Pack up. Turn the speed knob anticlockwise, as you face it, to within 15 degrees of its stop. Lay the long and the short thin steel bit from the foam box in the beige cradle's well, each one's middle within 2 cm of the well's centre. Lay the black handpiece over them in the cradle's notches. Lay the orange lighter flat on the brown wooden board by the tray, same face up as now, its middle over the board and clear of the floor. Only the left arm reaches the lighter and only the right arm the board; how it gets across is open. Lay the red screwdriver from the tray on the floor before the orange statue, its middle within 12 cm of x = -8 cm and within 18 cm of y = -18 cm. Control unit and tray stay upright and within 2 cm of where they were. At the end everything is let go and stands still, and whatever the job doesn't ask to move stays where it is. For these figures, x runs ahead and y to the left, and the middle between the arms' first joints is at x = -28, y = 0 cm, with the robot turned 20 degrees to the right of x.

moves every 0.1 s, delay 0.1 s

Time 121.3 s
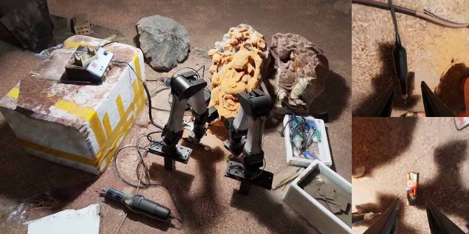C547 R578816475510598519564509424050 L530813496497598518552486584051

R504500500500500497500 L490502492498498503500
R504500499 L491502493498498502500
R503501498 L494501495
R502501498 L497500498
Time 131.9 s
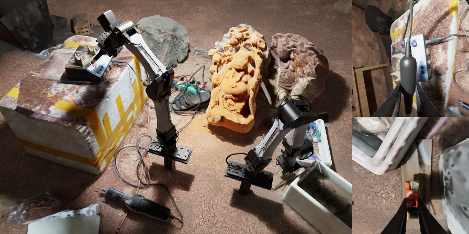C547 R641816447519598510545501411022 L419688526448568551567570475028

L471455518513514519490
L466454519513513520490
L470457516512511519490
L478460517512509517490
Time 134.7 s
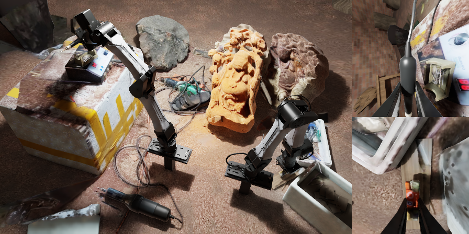C547 R641816446519598510545501411022 L397679537446549569544586474028

hold
L500504500
L499507500
L499507500
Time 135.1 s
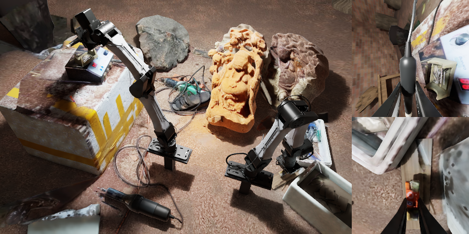C547 R641816446519598510545501411022 L397678536445548569543587474028

L499507500
L498506500
L498505500
L497504500
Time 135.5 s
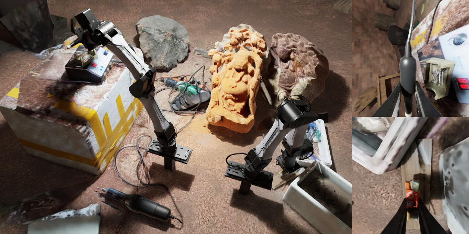C547 R641816446519598510545501411022 L397678536446549568544586474028

L497504501
L498503501
R501503499 L498512500497501497490
R501505498 L498520499496501494490
R501507499499500501490 L499527499494502492490
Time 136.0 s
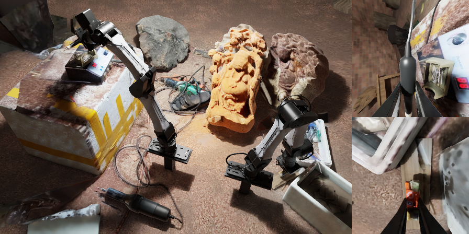C547 R641817446519598510545501411022 L397679536446550568545585473028

R502507500 L499530499493502491490
R504506502499499501490 L499531499493502490490
R507505503 L500531499494502491490
R509502503 L502525498495502492490
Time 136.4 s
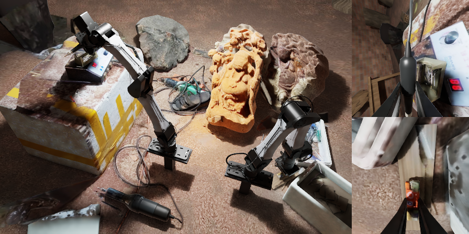C547 R639820445515598509545501411022 L397687536451558565552579468028

R508500503 L503519497496502494490
R508499503 L504506497498502498490
R508499503 L504507498498502498490
R507499503500500498514 L504509498498502497490
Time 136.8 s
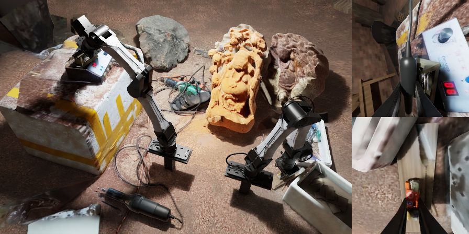C547 R640820445515599509545501411022 L396693536455564562557575465028

R508499503500500498513 L504509497498502497490
R507499503500500498510 L504507497498502498490
R504499502 L504507497498502498490
L504507498499502498490
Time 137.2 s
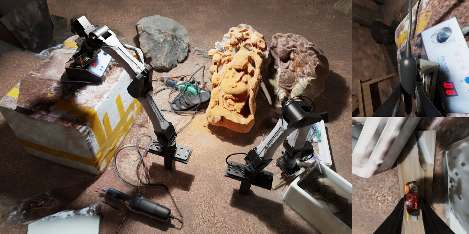C547 R641820446516598509545501411033 L396694536455564562557574465028

L504506498499501497490
R500489500502500496500 L504506498499501497515
R500478500503500493500 L503506498499501497515
R496465504503500493500 L503506498499501497511
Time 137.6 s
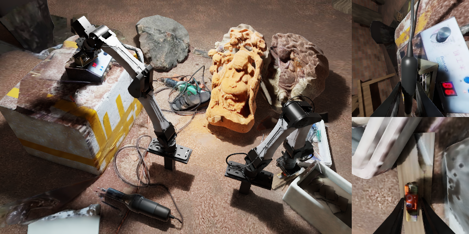C547 R641819446518598509545500411033 L396694536455564562557574465036

R494456509502500495500 L503506498499501498500
R492469507 L503505499499501498500
R483472505499501503500 L503504499
R478472503498502506500 L503498499
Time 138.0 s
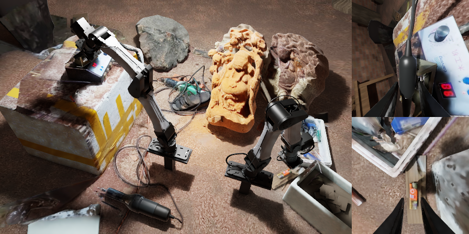C547 R644807449528595513546499411033 L396696536457566562559573464041

R483475504499501504500 L503498499
R491482503500502502500 L506493494
R493495498499502504500 L509489490500499501500
R493500498498502504500 L511485486501499502500
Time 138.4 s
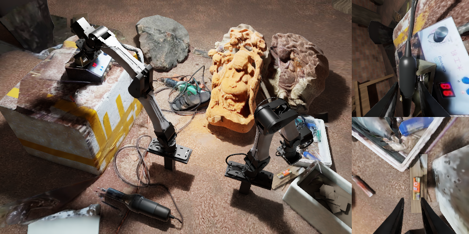C547 R640800450526596513546499411033 L397696536457566562558573464041

R496498500 L513481484501499503500
R499497501 L521482483
R500498501 L525486485
R501498501 L527492486
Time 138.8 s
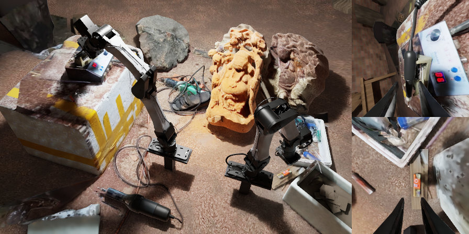C547 R638800450523597511545499411033 L401689531454563563556576466041

R501498501 L519497491
R502498501 L515500493
R502498501 L513503495498500497500
R502498501 L513504496498500497500
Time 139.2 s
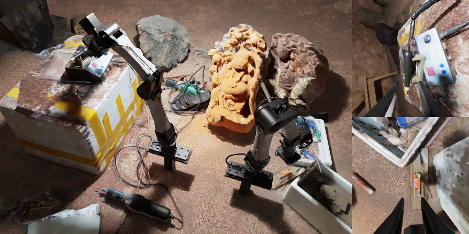C547 R638800450523597511545499411033 L408685527453562563555576466041

L513502495
L511500495
L510500496
L508502497
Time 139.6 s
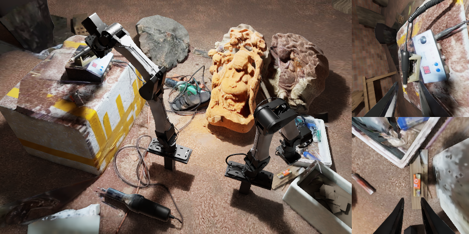C547 R639800450523597511545499410033 L411684525453562563556576466041

L508502497
L508502497
L506503498
L504505499
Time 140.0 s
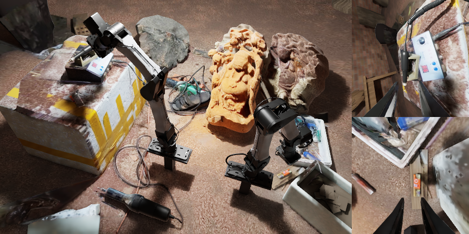C547 R639800450523597511545499410033 L413683524453562563555576466041

L502506500
L501506501
L500506501
L500505501
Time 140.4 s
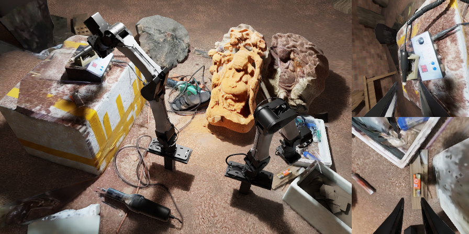C547 R639800450523597511545499410033 L414683523454562563556576466041

L500505501
L500504501
L499504501
L498503501
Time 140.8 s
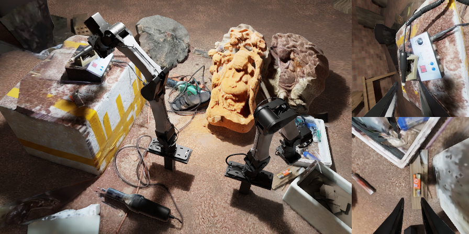C547 R639800450523597511545499410033 L415683523454563563556575465041

L498503500
L498502500
L498502500
L498501501
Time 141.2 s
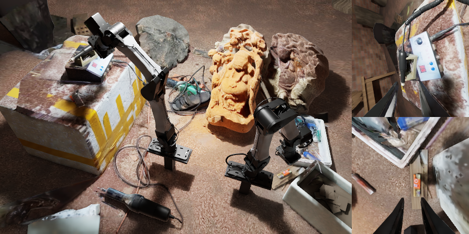C547 R639800450523597511545499410033 L414684523454564562557575465041

hold
hold
hold
hold
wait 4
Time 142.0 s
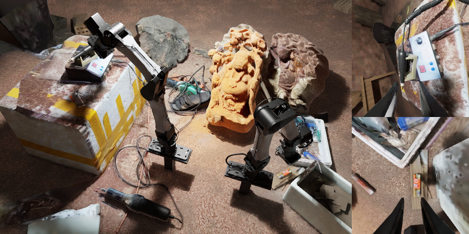C547 R639800450523597511545499410033 L414684523454564562557574465041

hold
L500498500
L500498500
L500498500
L500498500
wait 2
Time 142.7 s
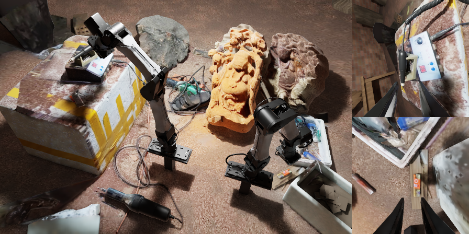C547 R639800450523597511545499410033 L414684524454564562557574465041

done
